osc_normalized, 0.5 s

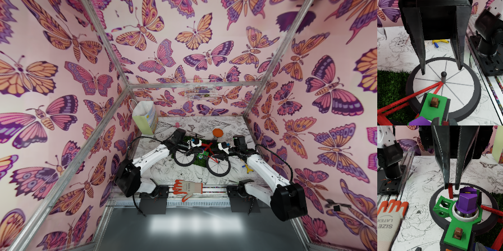R 193 -105 212, 2 97 -24, 100 -2 0, 42. L 204 -18 228, -13 -92 -37, -99 14 0, 9. Camera -116 49 883, 64 1 -77, 0 -100 -2

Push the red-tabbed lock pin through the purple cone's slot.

[0.000, 0.000, 0.000, 0.000, 0.000, 0.000, 0.10, -0.001, 0.002, 0.003, 0.001, 0.001, 0.000, 1.00]
